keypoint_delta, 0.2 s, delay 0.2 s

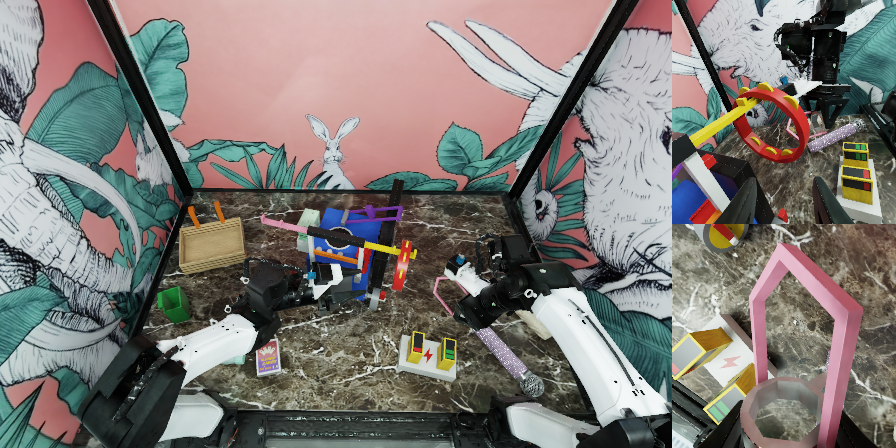R 299 726 342, -23 95 22, 80 5 60, 53. L 47 636 362, 98 -2 20, 20 24 -95, 40. Camera 888, 0 77 63, 100 -1 0

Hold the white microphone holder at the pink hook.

R473492469506501503456485521 L461483480495539487509494478
